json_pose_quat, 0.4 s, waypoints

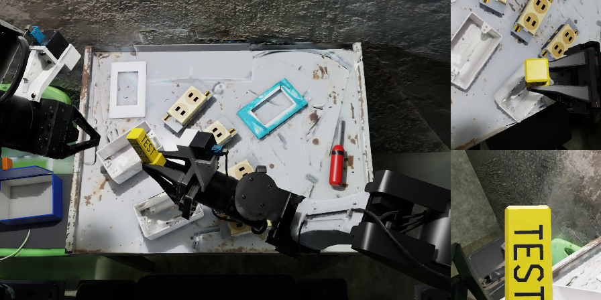R 217 131 783, 40 92 3, 87 -37 -33, 23. L 214 206 909, 12 -47 -88, -29 -86 42, 38. Camera -1 -8 1504, 31 4 -95, 1 -100 -3
{"right": {"position": [0.217, 0.131, 0.783], "rotation": [0.489, -0.639, -0.276, -0.526], "gripper": 0.023}, "left": {"position": [0.214, 0.206, 0.909], "rotation": [0.231, 0.960, -0.126, 0.094], "gripper": 0.038}}

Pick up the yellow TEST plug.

{"right": {"position": [0.219, 0.140, 0.780], "rotation": [0.424, -0.551, -0.393, -0.602], "gripper": 0.012}, "left": {"position": [0.215, 0.206, 0.910], "rotation": [0.234, 0.959, -0.127, 0.098], "gripper": 0.039}}
